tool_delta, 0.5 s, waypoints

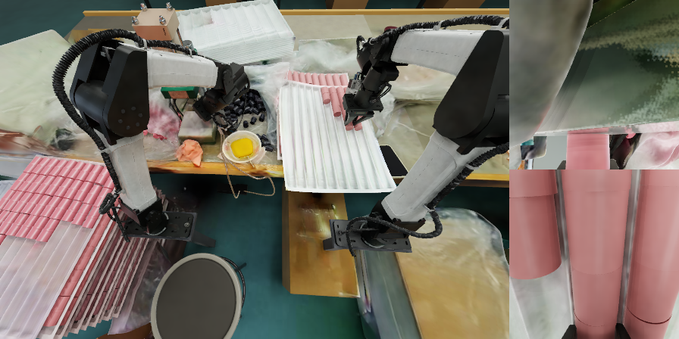R 313 476 424, 0 100 -1, 100 0 -4, 23. L -204 478 488, -59 71 39, -60 -5 -80, 23. Camera 555, -2 89 46, 100 3 0

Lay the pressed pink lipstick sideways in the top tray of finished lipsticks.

R469499454501500499493 L522517440500502494494
